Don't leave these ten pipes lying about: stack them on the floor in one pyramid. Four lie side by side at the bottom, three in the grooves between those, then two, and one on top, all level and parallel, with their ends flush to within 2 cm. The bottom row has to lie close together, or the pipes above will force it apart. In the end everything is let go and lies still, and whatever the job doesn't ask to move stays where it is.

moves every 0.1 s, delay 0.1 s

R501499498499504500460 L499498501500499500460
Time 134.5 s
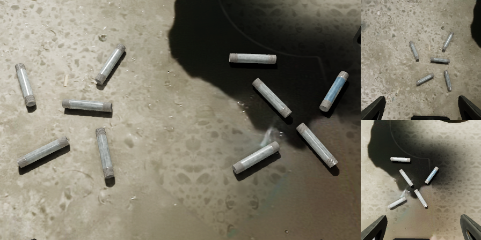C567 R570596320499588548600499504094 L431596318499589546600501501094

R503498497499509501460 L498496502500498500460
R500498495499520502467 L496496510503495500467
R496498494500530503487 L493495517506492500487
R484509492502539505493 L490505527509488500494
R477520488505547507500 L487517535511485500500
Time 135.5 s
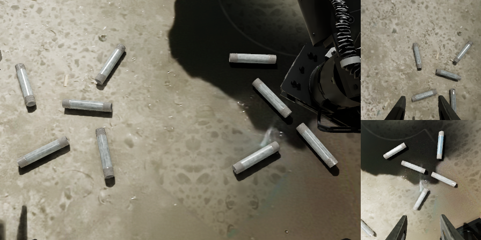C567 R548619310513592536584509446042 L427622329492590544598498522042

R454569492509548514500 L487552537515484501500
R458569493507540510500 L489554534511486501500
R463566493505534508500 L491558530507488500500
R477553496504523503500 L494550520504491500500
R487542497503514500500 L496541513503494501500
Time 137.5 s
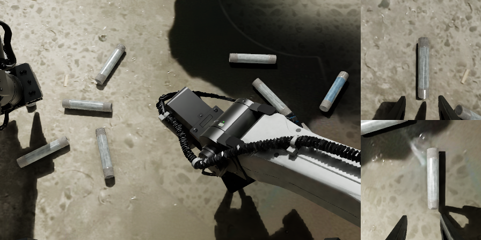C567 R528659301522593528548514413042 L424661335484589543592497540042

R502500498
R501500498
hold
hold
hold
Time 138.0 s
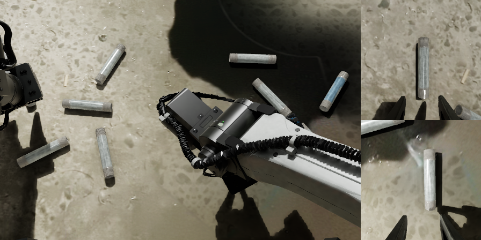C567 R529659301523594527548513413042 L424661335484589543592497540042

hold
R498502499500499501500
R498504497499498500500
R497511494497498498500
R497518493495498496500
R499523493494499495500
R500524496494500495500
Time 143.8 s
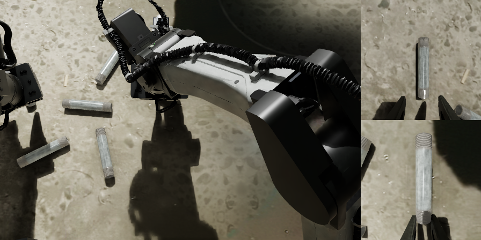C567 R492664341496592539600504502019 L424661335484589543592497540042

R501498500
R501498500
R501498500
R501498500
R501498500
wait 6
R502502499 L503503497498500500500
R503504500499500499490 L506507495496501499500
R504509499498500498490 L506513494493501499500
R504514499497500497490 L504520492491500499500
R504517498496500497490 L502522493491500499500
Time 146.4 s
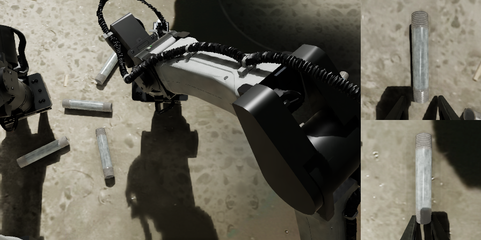C567 R493668341499593537600501501019 L426669333487594533593499538042

R502502498
R501502498
R501502497
R501502497
R501502497
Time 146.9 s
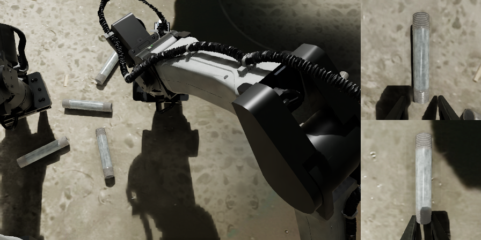C567 R494669341499593537600500501019 L426669333487594532592500539042

R500502498
R500502498
R500502498
R500502498
R500502499
R500502499
R500502498
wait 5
R500501498500500500524 L500500500500500500460
R501500498500500500524 L500500500500500500460
R501493498501500501519 L500500501500500500481
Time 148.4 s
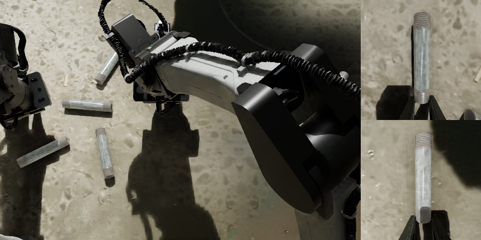C567 R494670340500594535600499501041 L426669333487594532592500539019

R500483501503500502500 L500500501501500499482
R500466501506500505500 L500495501502500500482
R502450502509501507500 L500489501503500500482
R515445502510504507500 L502476501505500500490
R529449503510507507500 L502463501508499500490
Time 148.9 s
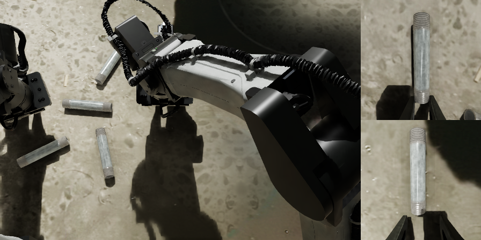C567 R496666339499593537600501501042 L426669332487594531592500539019

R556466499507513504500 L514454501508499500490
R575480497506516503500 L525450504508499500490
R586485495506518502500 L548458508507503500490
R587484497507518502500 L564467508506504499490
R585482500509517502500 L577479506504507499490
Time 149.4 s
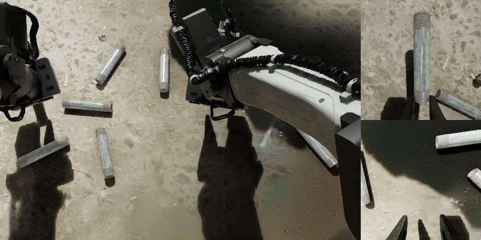C567 R527660334507592538598501479042 L439656335488592537594498533019

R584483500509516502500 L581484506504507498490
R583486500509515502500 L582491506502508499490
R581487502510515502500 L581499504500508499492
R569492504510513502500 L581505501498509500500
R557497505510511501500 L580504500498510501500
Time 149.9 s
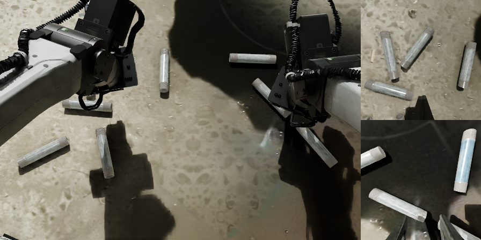C567 R562661331518592536589500454042 L473652339498591542599495516000

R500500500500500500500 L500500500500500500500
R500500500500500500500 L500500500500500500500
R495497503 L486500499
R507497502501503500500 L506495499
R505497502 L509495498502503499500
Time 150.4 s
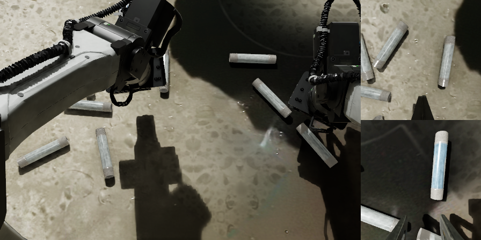C567 R569663329520592534587500450042 L483654340498592540599497512000

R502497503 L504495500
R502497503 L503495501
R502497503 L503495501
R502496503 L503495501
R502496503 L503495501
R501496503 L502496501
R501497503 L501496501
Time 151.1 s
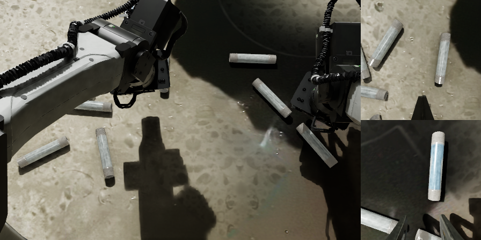C567 R570663329520592534586500449042 L484654340499592540599497510000

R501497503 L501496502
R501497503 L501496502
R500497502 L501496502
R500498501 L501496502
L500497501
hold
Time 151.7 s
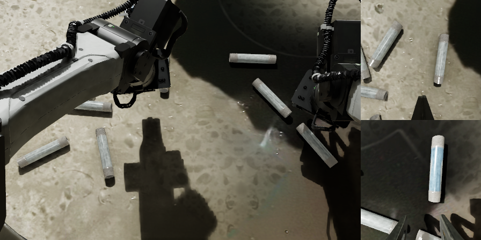C567 R570662330521592535586500449042 L484653340500591541599496510000

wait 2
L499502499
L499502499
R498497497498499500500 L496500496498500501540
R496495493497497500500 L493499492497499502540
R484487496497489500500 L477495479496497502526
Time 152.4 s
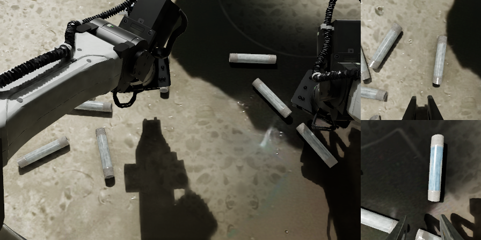C567 R570662329521592534586500449042 L484653340500591542599495510027

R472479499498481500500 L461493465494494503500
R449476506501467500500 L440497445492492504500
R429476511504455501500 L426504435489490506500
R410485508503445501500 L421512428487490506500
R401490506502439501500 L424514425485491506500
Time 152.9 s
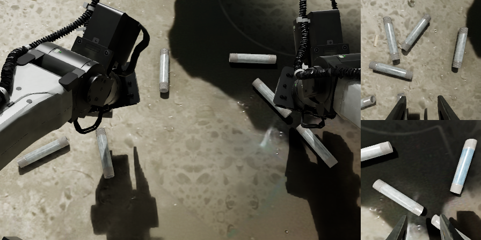C567 R556657330512592537597497476042 L469647327497590543598494519041

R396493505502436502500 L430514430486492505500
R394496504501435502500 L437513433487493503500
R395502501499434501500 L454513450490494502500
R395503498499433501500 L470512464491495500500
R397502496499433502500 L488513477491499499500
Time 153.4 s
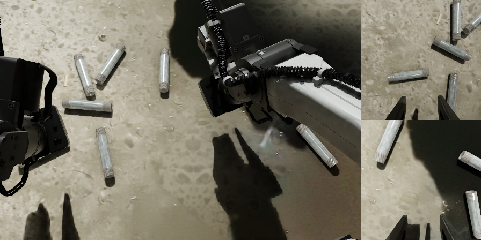C567 R517655332484592535586496551042 L443646307487590540593498536041

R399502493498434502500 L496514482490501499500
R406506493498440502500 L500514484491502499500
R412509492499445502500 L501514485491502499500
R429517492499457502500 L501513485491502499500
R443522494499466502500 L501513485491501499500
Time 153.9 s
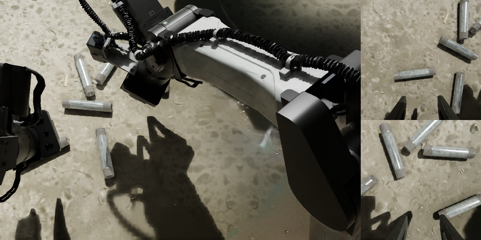C567 R480655336465592518533495594042 L440646305486591539593498537041

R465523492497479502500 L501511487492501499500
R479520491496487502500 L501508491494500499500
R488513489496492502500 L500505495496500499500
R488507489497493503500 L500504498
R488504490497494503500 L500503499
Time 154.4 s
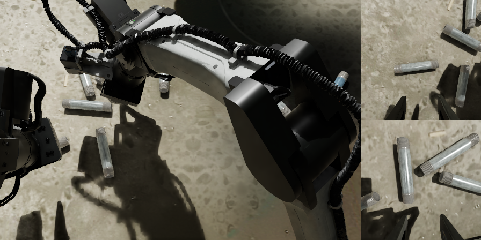C567 R471661337463592511516495599042 L441649302488593534593499536041

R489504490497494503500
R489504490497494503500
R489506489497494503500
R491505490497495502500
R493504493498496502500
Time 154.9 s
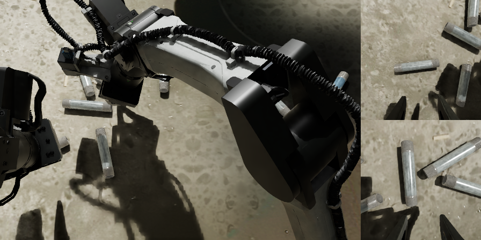C567 R469662335462592509514496599042 L441649301488594533593499536041

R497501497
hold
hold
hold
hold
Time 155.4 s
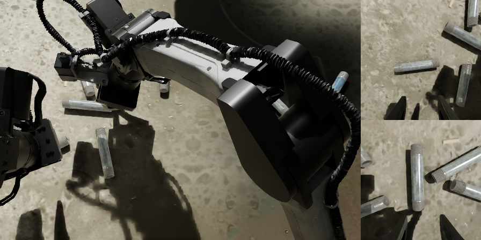C567 R467662333460592506510498599042 L441649301488594532593499536041

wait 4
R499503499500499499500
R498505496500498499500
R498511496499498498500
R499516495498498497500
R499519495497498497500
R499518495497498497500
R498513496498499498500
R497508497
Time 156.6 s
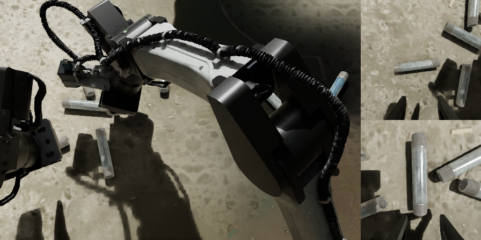C567 R468668333463593503509501600042 L441649301488594532593499536041

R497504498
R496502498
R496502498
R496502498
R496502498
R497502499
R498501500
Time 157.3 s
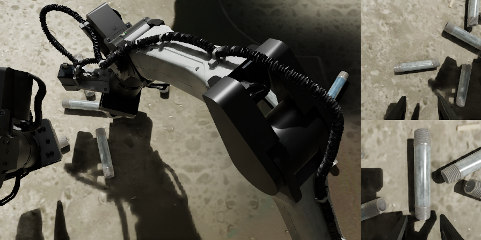C567 R468669332464593502509501600042 L441649301488594532593499536041

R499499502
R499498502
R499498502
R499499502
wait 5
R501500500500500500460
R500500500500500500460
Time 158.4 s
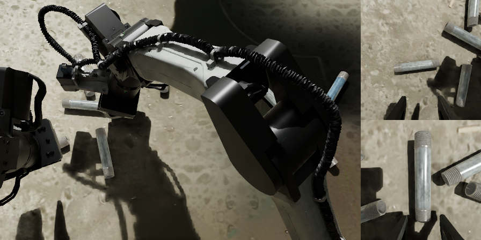C567 R467669332464593502508501600031 L441649301488594532593499536041

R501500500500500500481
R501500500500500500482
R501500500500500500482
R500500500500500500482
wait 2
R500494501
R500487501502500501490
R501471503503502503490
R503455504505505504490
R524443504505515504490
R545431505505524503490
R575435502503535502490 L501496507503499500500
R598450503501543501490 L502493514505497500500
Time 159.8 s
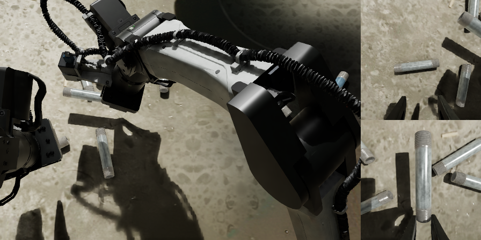C567 R475655333461591511523498597019 L441649302488594533593499536041

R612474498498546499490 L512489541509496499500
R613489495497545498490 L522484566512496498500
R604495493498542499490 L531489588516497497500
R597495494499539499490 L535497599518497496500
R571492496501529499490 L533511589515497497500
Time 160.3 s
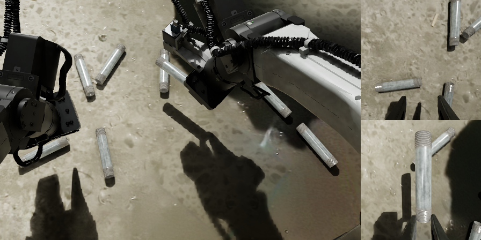C567 R515652332473594522568502574019 L447652318489593535593498536041

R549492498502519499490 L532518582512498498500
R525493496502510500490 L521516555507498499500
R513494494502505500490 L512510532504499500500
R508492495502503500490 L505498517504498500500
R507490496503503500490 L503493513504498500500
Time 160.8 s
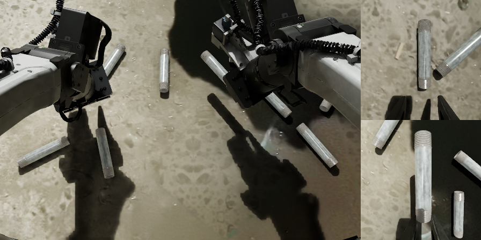C567 R529652333478594526580502560019 L455663337489592537593496536041

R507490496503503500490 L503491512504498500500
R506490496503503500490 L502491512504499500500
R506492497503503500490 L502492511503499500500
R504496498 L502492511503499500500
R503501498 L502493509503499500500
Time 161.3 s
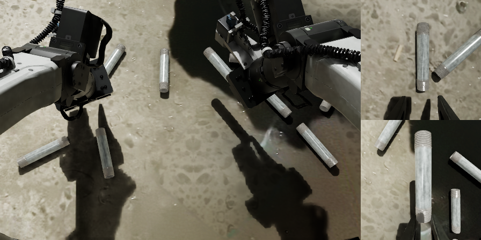C567 R530649332477593529581501558019 L455663338489592539593496536041

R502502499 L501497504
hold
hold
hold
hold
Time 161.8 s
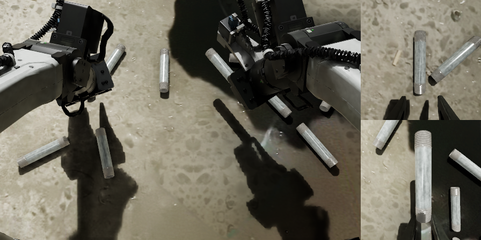C567 R531650332478593529582501557019 L455662340489591540593495537041

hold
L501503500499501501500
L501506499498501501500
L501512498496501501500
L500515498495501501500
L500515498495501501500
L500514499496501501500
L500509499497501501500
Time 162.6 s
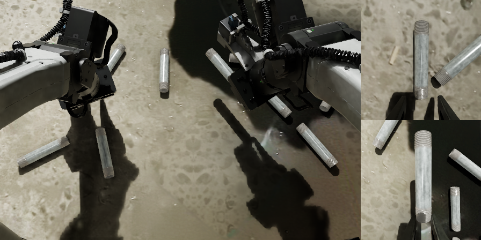C567 R531650332478593529582501557019 L456667339488593535593499537041

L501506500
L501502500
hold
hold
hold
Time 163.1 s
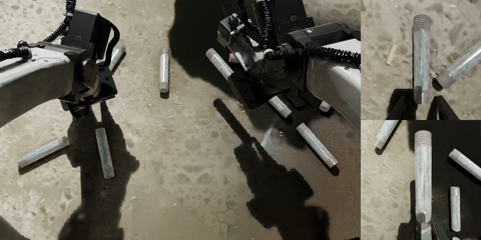C567 R531650332478593529582501557019 L456669339487593533593500537041

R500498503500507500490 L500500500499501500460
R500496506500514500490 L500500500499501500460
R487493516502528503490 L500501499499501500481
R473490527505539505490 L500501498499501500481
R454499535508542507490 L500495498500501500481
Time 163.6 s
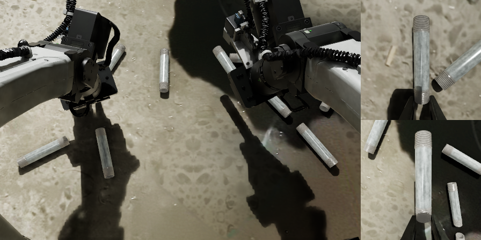C567 R531650332483594531590502543019 L456669339487593534593500537020

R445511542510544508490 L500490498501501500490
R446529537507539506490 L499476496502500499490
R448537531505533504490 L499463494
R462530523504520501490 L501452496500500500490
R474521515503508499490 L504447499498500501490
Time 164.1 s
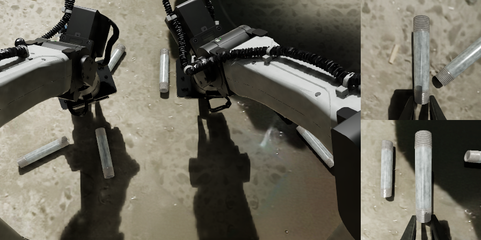C567 R510659339494592538600505505019 L456665339487593533593500537020

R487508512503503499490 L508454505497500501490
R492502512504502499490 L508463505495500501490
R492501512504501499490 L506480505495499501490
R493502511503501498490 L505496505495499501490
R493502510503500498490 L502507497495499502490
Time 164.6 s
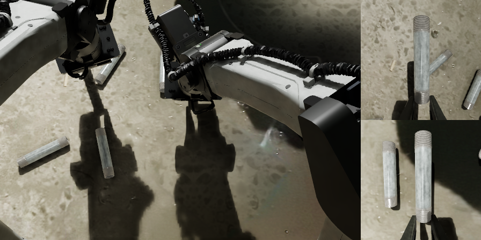C567 R507662340495592538600505501019 L460648348489592537594498535020

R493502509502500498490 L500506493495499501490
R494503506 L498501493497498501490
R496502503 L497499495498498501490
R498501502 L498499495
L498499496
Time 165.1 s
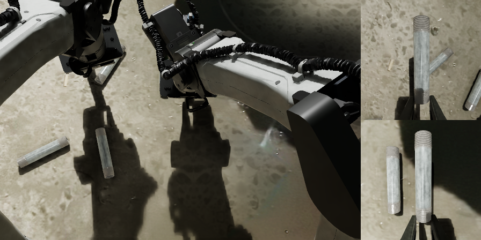C567 R506663342497592540600503501019 L461650348488593534594500534020

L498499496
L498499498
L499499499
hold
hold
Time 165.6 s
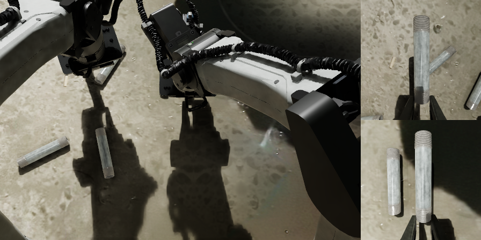C567 R505663342497591540600503501019 L460650346487594532593501536020

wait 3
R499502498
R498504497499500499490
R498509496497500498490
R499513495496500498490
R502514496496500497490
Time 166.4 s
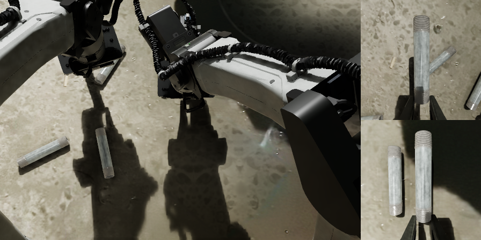C567 R504664342497592539600503501019 L460650346487594532593501536020

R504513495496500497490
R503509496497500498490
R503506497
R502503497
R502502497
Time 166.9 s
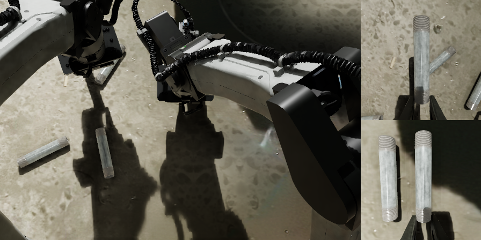C567 R505668341499593537600501501019 L460650346487594532593501536020

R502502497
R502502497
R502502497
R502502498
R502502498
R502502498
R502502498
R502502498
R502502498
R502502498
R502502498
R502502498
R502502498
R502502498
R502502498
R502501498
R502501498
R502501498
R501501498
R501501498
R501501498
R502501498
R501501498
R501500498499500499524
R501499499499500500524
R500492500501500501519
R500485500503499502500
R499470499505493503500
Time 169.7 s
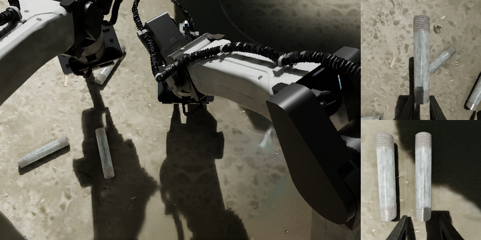C567 R505669341499593536600500501041 L460650346487594532593501536020

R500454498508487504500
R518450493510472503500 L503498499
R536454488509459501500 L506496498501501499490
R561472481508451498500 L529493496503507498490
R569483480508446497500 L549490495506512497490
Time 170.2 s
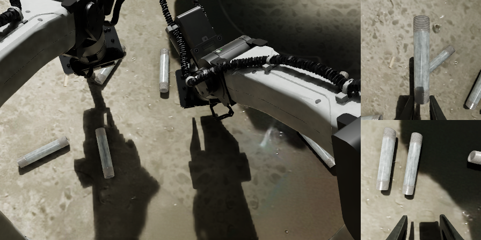C567 R516659336492592538597499523041 L461650346487594533594501534020

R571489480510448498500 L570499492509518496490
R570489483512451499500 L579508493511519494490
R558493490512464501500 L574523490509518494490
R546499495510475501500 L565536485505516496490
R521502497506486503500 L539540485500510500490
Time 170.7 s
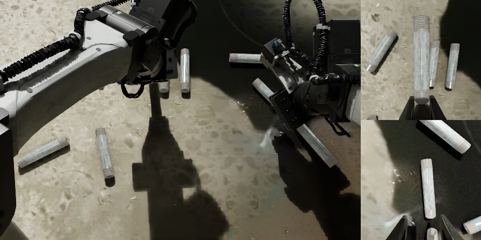C567 R554660329483592535582493557041 L490651342501591542600495507020

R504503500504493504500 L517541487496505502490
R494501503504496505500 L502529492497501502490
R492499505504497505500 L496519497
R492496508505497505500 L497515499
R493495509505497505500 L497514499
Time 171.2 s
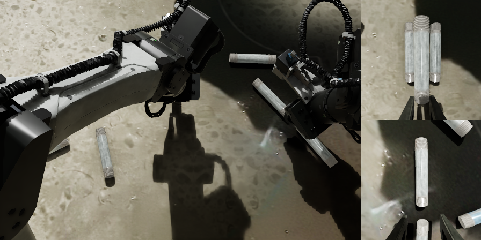C567 R559663326482593533578493562041 L498659338504591541600496499020

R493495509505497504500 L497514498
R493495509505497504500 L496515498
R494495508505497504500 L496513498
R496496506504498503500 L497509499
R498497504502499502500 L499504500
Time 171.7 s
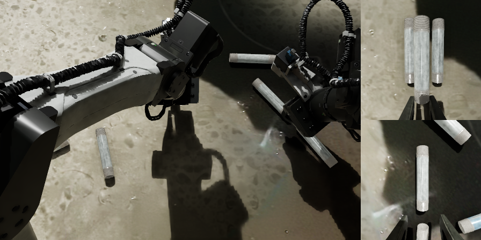C567 R557662328478591536577494563041 L498662337503592540600497499020

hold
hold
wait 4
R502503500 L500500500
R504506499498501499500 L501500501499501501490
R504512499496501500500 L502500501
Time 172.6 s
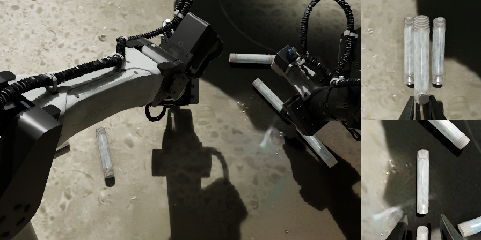C567 R557662328477590536577494563041 L498662338503592540600496499020

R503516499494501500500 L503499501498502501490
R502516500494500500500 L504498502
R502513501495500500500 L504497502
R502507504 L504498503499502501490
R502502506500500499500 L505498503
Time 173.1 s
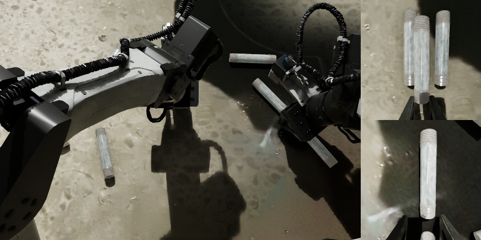C567 R557669326476593527578502563041 L498665337502592538600498499020

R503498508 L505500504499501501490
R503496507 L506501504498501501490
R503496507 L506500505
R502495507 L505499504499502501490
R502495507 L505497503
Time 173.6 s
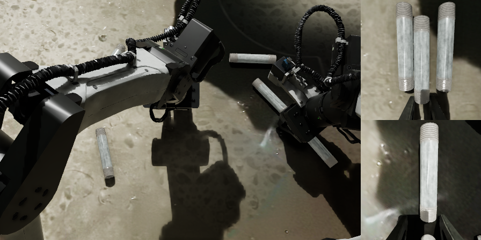C567 R557670326476593526578502563041 L498668337500593536600500499020

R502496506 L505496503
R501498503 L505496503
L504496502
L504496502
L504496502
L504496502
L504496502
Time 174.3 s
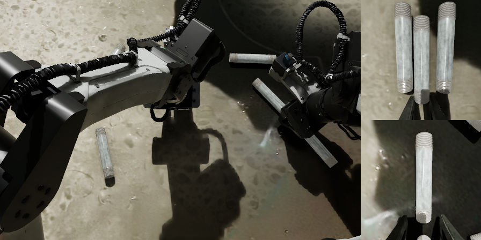C567 R557669327476593528578501563041 L498669338500593536600500500020

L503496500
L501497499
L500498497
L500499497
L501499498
